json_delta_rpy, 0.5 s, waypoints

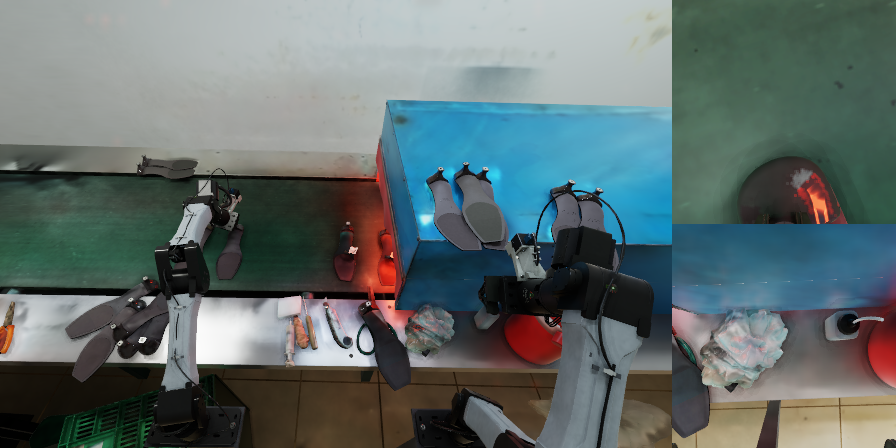R 187 -356 314, 47 -1 -88, -3 -100 0, 92. L 628 367 21, 48 -14 -86, -31 -95 -2, 13. Camera -109 2 856, 67 -1 -75, 0 -100 2

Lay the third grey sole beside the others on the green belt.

{"right": {"position": {"x": 0.1, "y": 0.0, "z": 0.3}, "rotation": {"roll": 0.0, "pitch": -0.1, "yaw": 0.0}}, "left": {"position": {"x": -1.3, "y": -0.2, "z": -1.7}, "rotation": {"roll": -0.1, "pitch": 0.2, "yaw": 0.0}, "grip": 0.45}}
